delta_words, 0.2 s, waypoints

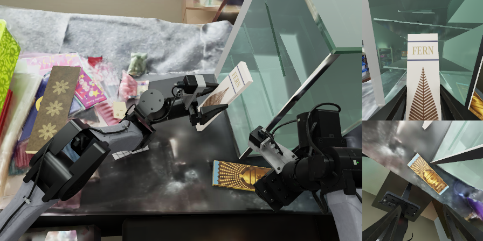R 303 644 203, -2 98 20, 77 -12 63, 84. L 210 699 436, 95 -23 23, 23 -3 -97, 58. Camera 830, 14 88 45, 99 -15 0

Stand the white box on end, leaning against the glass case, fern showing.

R close 1 L right 10 up 10 near 13 tipaway 2 cw 1 tipright 2 close 20
